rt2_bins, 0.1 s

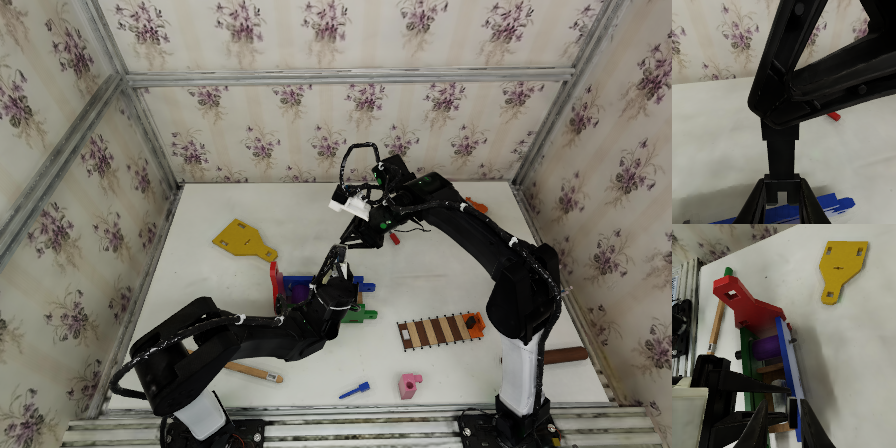R 355 26 210, -3 73 -68, 95 -20 -25, 23. L 330 35 138, 93 -21 -29, -22 -98 2, 23. Camera -149 59 875, 64 -2 -77, -2 -100 0

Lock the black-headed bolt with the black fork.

0 128 128 128 128 128 128 196 128 128 128 128 128 128 225
